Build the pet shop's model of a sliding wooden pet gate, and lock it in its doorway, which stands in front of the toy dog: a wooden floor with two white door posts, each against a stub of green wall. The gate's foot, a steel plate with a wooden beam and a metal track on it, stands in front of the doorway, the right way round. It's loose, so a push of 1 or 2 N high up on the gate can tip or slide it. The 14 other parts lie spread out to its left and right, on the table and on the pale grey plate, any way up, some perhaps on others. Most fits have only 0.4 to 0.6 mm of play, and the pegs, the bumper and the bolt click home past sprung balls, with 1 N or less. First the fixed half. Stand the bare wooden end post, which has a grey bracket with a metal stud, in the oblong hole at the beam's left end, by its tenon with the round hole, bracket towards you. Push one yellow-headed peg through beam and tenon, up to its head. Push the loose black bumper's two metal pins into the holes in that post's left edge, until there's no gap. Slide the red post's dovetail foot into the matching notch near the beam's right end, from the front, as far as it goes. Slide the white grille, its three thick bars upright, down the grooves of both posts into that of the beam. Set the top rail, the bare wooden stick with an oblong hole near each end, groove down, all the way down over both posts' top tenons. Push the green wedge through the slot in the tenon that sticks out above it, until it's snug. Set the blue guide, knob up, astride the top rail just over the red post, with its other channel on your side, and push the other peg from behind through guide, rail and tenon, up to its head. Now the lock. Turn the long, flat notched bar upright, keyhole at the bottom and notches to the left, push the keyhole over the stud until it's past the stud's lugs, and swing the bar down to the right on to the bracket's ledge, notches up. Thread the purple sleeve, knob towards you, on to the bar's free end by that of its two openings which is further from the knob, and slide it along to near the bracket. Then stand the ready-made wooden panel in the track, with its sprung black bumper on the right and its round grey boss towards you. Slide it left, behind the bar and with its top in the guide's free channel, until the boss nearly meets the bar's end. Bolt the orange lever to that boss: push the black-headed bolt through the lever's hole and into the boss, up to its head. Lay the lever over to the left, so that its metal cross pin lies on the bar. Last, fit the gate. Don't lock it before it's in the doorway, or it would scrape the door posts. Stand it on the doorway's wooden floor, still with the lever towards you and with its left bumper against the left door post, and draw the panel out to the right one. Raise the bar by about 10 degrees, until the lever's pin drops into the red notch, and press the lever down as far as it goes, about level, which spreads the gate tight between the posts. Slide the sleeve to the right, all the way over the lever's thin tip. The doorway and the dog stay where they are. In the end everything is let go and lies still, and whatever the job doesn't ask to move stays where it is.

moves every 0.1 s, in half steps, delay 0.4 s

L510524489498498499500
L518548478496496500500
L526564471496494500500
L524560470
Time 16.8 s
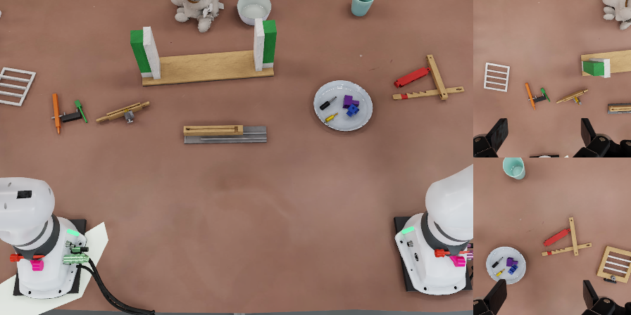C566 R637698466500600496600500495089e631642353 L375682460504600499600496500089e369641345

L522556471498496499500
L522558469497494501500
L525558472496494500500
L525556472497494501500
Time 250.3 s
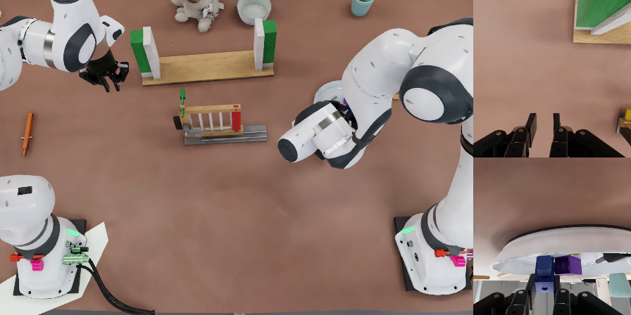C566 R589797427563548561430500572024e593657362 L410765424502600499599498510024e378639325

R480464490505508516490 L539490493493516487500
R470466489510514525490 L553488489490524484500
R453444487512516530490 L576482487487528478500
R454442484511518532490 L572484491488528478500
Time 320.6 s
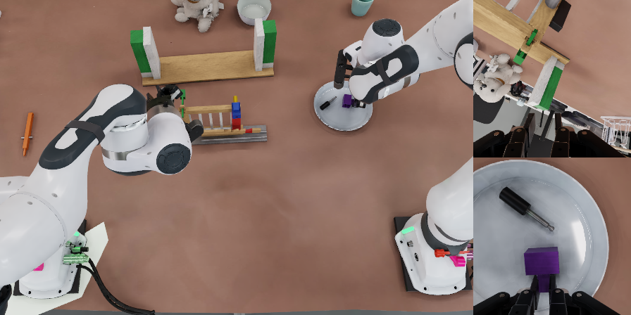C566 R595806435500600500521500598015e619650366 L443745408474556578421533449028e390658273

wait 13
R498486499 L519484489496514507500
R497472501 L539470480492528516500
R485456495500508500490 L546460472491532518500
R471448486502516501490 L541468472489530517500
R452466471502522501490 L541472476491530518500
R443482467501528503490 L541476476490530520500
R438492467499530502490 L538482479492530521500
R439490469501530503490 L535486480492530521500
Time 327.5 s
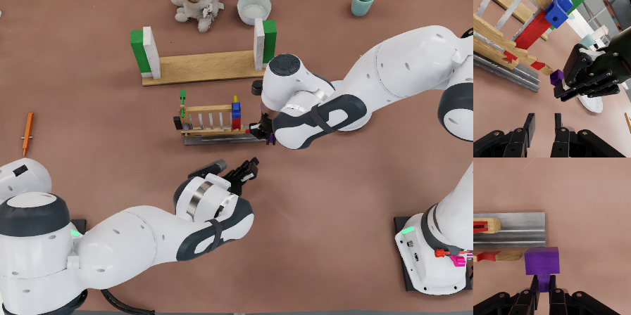C566 R523791394497600499600503506015e601648350 L509787376549541577569428495028e421672283

L505496498
L504494500
L503494499
L504494497
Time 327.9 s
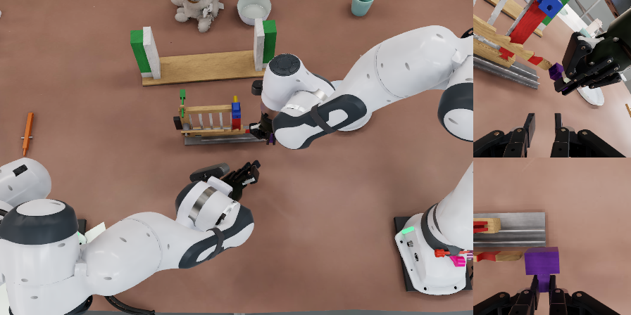C566 R523791394497600499600503506015e601648350 L510789375551540576571431489028e422674281

L504494497
L503496499
hold
hold
hold
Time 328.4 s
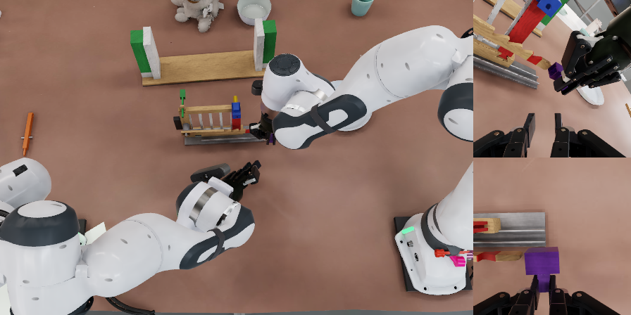C566 R523791394497600499600503506015e601648350 L510789376551540576571430489028e423675281

R495502497499502502490
R490504497498504504490
R492504498
R497504501
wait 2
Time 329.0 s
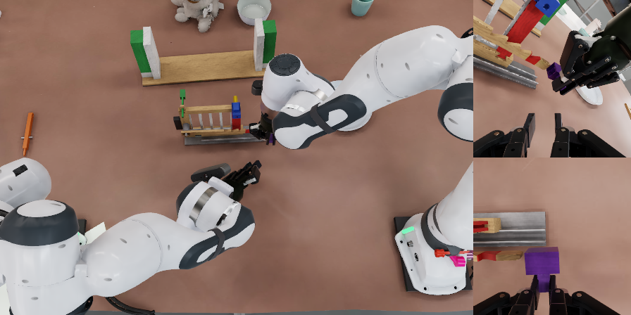C566 R523791394497600499600503505015e601648350 L510788376551540576571430489028e422674281

hold
R496502500
R493502501
R491500500
R491500500
R492500498
R492500498
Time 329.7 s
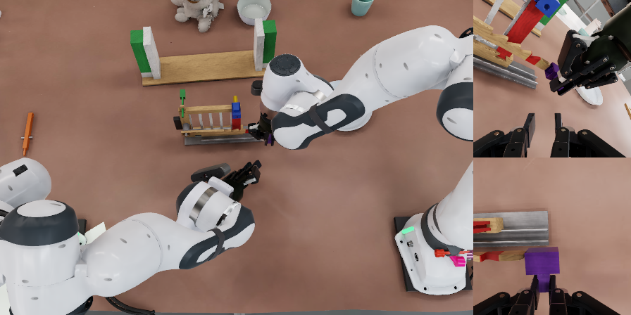C566 R521792394496600498600504504015e600648351 L510788376551540576571430489028e422674281

R493500501
R493500501
R496500500
hold
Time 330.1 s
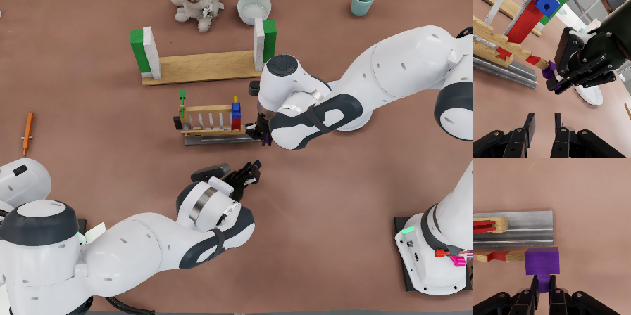C566 R520792394495600498600505504015e599648351 L510788376551540576571430489028e422674281

hold
hold
R489498499
R476496499
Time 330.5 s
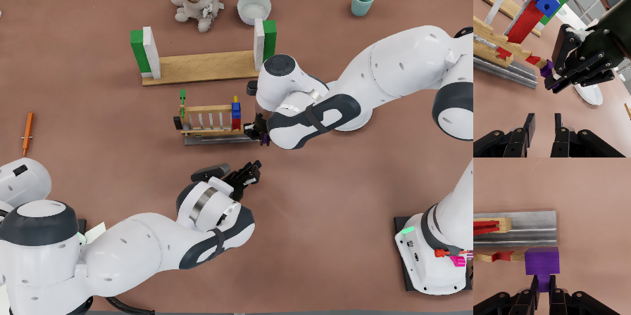C566 R519792394495600498600505504015e599649351 L510788376551540576571430489028e422674281

R463496497
R461498498
R458500499
R453500499
R451500500
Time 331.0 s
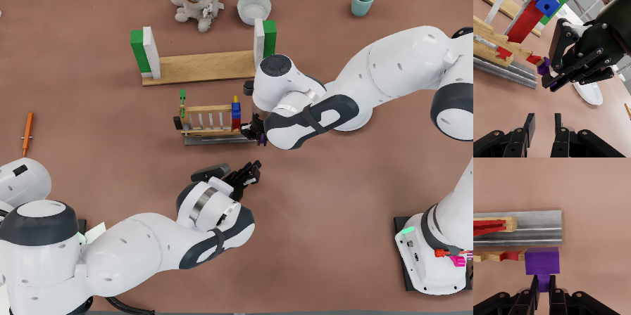C566 R514791393496600498600505504015e597650352 L510788376551540576571430489028e422674281

R451498500
R453498499
R452498498
R452500498
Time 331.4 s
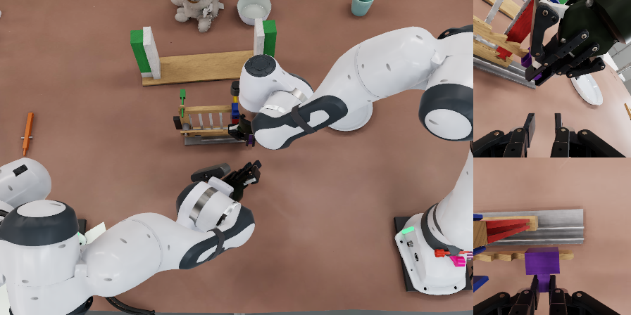C566 R505791392495600498600505504015e593653353 L510788376551540576571430489028e422674281

R453500501
R454500502
R455500500
R461500498
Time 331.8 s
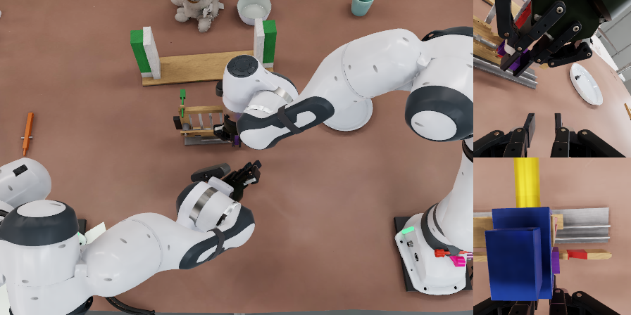C566 R495790392496600498600504504015e588656355 L510788376551540576571430489028e422674281

R466500501
R475500501
R478500500
R482500500
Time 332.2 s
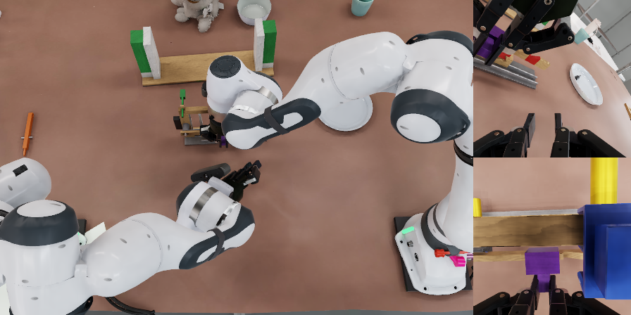C566 R486790391496600498600505504015e584660356 L510788376551540576571430489028e422674281

R484500501
R486500502
R484500501
R490502502
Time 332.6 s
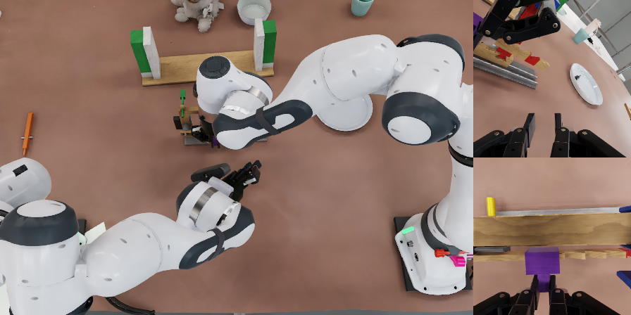C566 R482790391496600498600504504015e581663357 L510788376551540576571430489028e422674281

R493502501
R493500501
R493500501
hold
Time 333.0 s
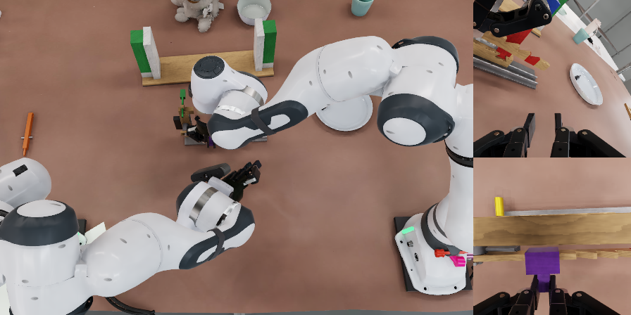C566 R479790391496600498600504504015e579664357 L510788376551540576571430489028e422674281

hold
hold
hold
hold
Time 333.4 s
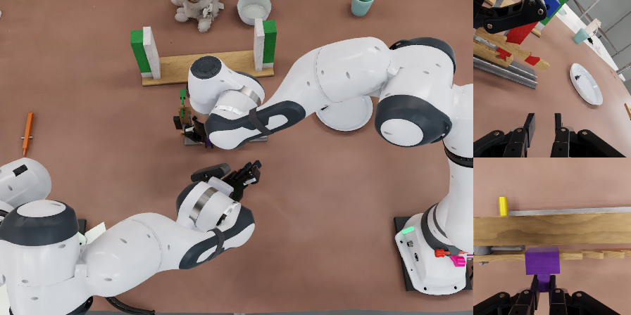C566 R478790391496600498600504504015e579665357 L510788376551540576571430489028e422674281

R500500500502500501514
R500500500502500501509
R500500500500500500509
hold
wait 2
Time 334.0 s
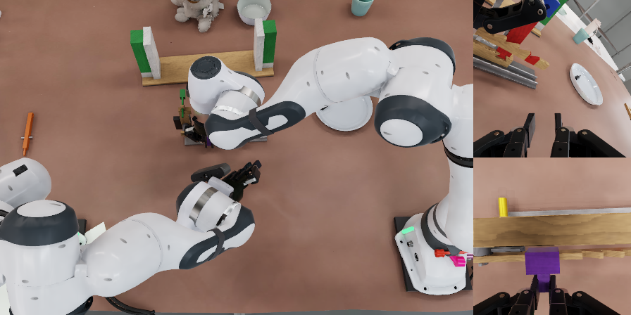C566 R478790391496600499600505504021e579665357 L510788376551540576571430489028e422674281

hold
hold
hold
hold
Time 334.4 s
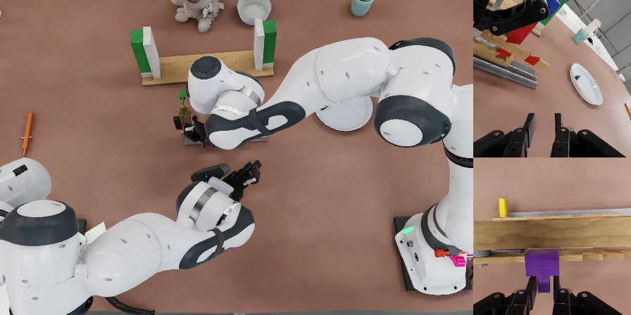C566 R478790391496600499600504504023e579664356 L510788376551540576571430489028e422674281

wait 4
R500480500 L489488504496492487500
R502460501 L479476510491484473500
R506436501 L471470512493482470500
R511430501 L473470513493482470500
R534444504502496501500 L474474512491480469500
R554458505502492501500 L474474512490480470500
R566466507502492501500 L474472512492482471500
R560464506502492501500 L473472513493482470500
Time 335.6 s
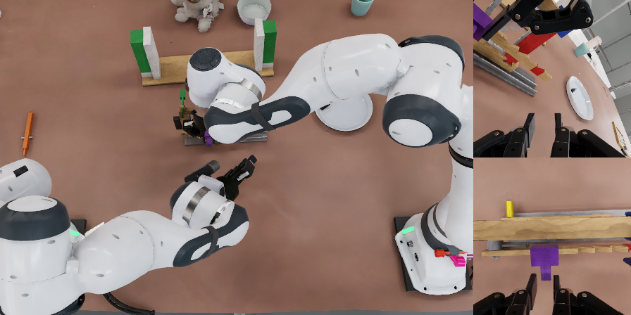C566 R479779391496600499600504504023e583660355 L506783378549534580555416501028e419670282

R560462506502492501500 L474476512491480469500
R563464505502492501500 L475478510491480469500
R562464507501492503500 L476478512490482470500
R561464504503492504500 L473480513490482470500
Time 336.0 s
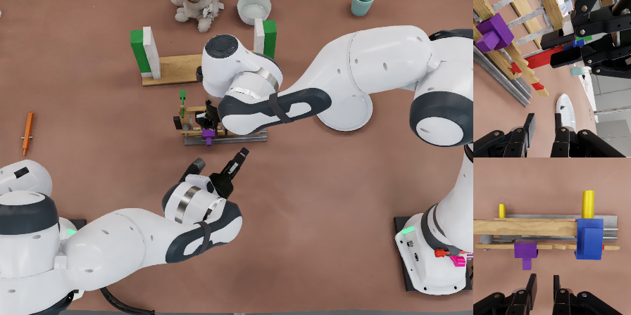C566 R490770393496600500599504510023e592652351 L501778381545528585533407514028e416667282

R563468505504492502500 L474482512491482469500e487492495
R564472506504492502500 L477482511491482469500e489496495
R566478507502490501500 L475486510493482470500
R567480509501490503500 L474486512491482469500
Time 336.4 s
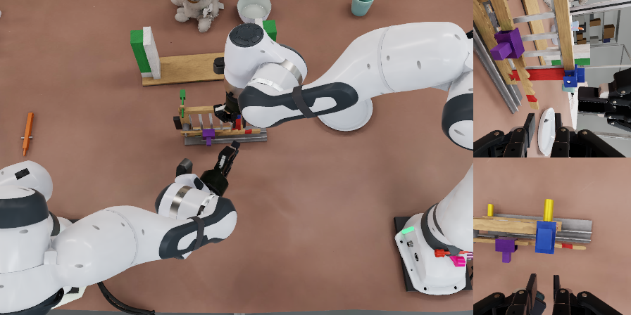C566 R503763395494600501599505516023e602646345 L495773383539525589509403524028e413664283

R568482507502492501500 L476486512490482470500
R568482507502492501500 L476484512490482470500
R571484507502490501500 L476484512491482469500
R570486508503490504500 L475488510491482469500
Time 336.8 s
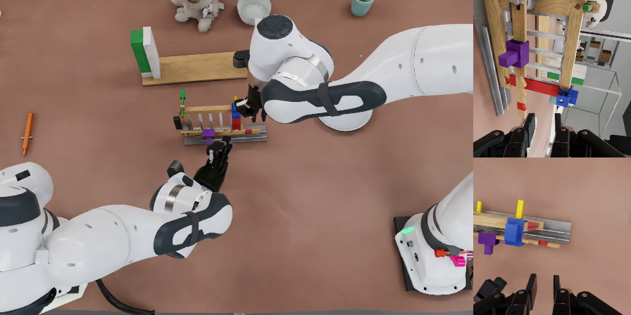C566 R516758396494600502597506523023e612641338 L490770386532522592482406529028e411662283

R570486508503492504500 L473488509490482470500
R568488507504492502500 L474488512490480470500
R568488507502490501500 L476486512491482469500
R569490506502490501500 L476488512491482469500
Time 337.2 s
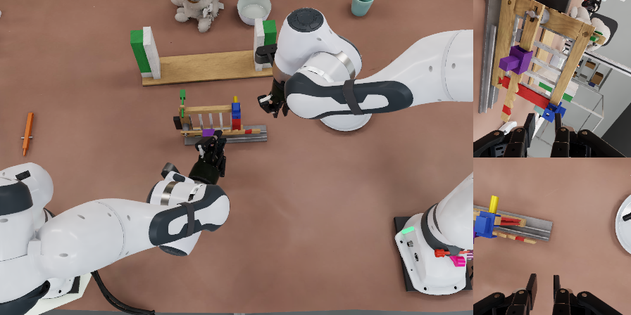C566 R531754398493600503595506530023e621639330 L485768388526522594458415532028e409659286

R571492507501490503500 L475490510491482469500
R571492507503490504500 L475490510490482470500
R570492508504490502500 L476490512490482470500
R570492508504490502500 L476488512491482469500
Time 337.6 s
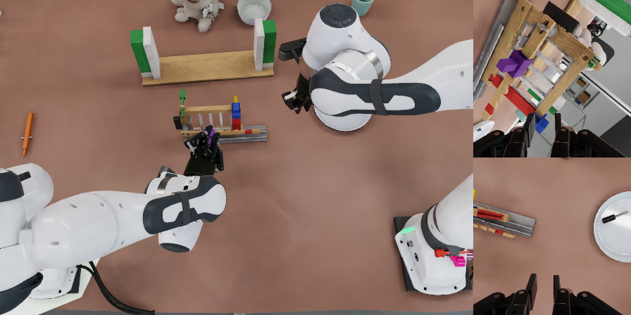C566 R545752399492600504593506537023e629638323 L480765391518524595435430530028e407656288

R570494508502492501500 L476488512490480470500
R572494509502492501500 L477490511490480470500
R570494508502490501500 L475490510490480470500
R571496507502490501500 L477490511491480469500
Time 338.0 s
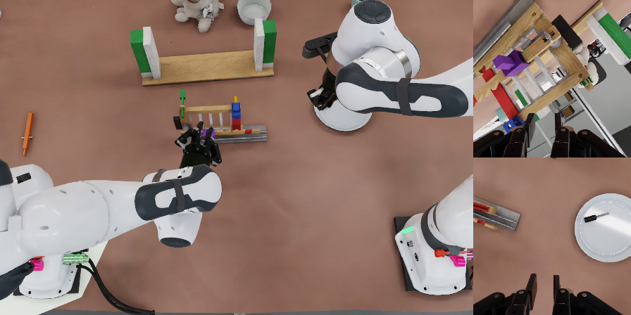C566 R559751401490599505590506544023e637639315 L474763394511528596417449524028e404653292

R572498507504490502500 L475492510490480470500
R572498509504490502500 L477492511490480470500
R542500506502494501500 L486494506495488484500e485492508
R536500505500496500500 L488494505496490487500e487494504
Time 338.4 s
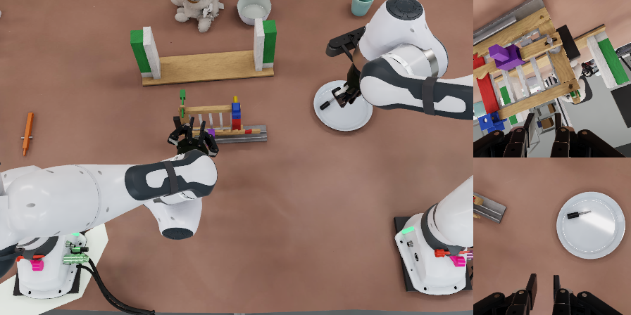C566 R574750403489599505587507549023e643640309 L469762396503533594405471514028e400649297

R536500505502494501500 L489494504497488480500
R546498506502494501500 L486494506494488481500
R528498503 L491498504496494491500
R517500502 L494496504497494492500
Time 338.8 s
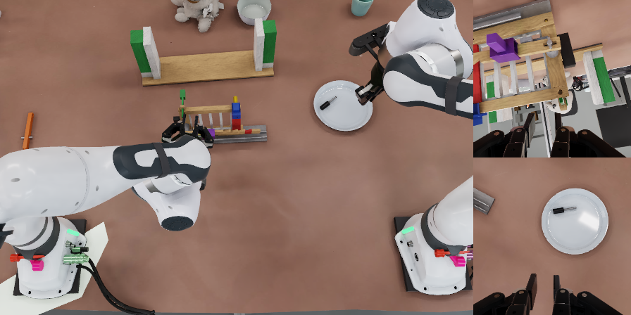C566 R584750404488599506584507554023e648642303 L465761398499537593401486504028e396646302

R520500505500496500500 L496496503498494490500
R525500504 L494496504496494489500
R520498501 L496498504497494492500
R515500501502498501500 L496496503496494494500
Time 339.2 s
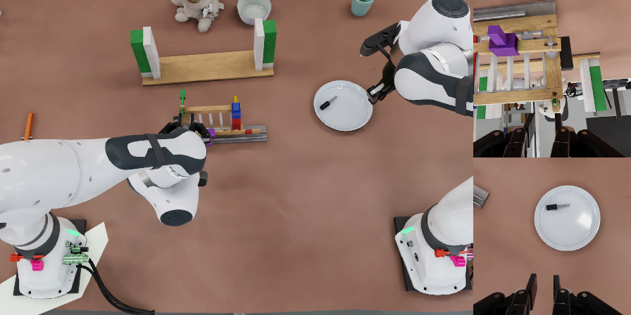C566 R591750405488599507582507556023e650644301 L463760399496540592400495498028e394644304

R516500504 L499496502498496495500
R516500504 L499496502497496492500
R514498503502498501500 L496498503497496492500
R509500500
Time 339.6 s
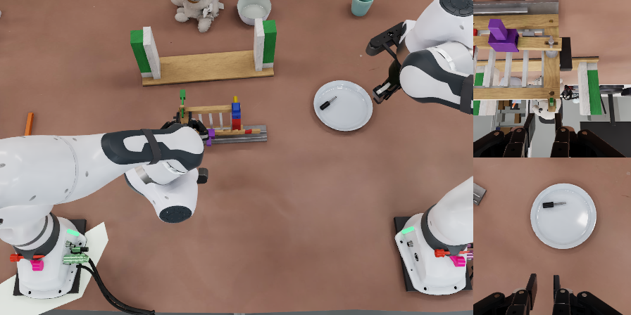C566 R595750405487599506581507558023e650644300 L461760399495542591400501494028e393644304

R506500501
hold
hold
hold
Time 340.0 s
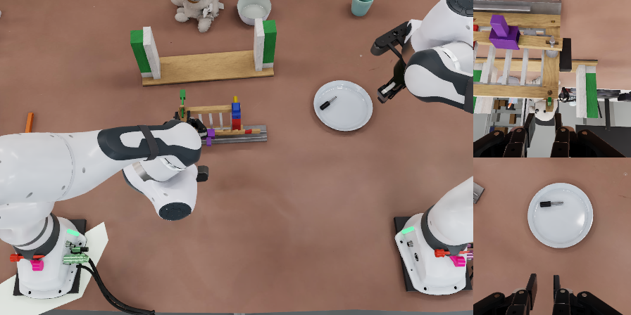C566 R597750406486599507580507559023e651644299 L461759400494543590400505491028e392643305

hold
R529500505501496498500 L492496507497490487500
R559500507501492498500 L480494512495480475500
R577502507502490501500 L475492514492476471500
R573502506502490501500 L474494512491478473500
R569506506502490501500 L475494510491478473500
R570506508502490501500 L474494512491478473500
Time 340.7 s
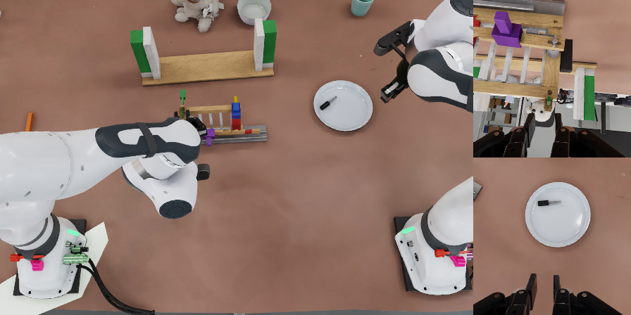C566 R603750407487599507579506561023e651645298 L459759401492546588402514484028e391643304

R570506508502490501500 L472496511491476473500
R569506506502490501500 L472494511491476473500
R569506506502490501500 L473496509493476474500
R571506507501490503500 L474494512491476473500
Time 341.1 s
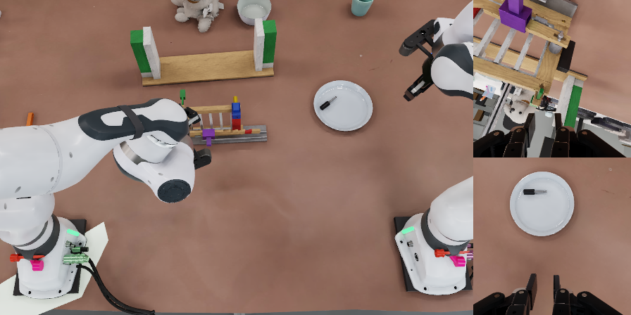C566 R618751409486599508574506567023e653647294 L454758404487554583411532466028e388643302

R570510508502490501500 L473496509490476475500
R570512508502490501500 L474496512490476475500
R569512510502490501500 L473498509492474476500
R571512511502490501500 L473498509492474476500
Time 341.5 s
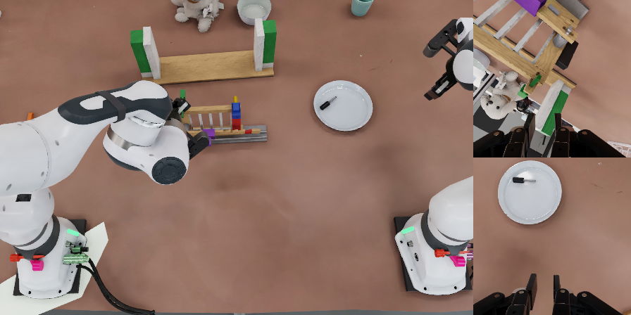C566 R632752410484598508569505572023e653647293 L449757406484562577427545449028e385643300

R571512511502490501500 L472496511489474477500
R569514510502492501500e514496521 L474496512489474477500
R569514510502492501500e516498522 L474498512490472479500
R569514510502490501500 L475498510490472479500
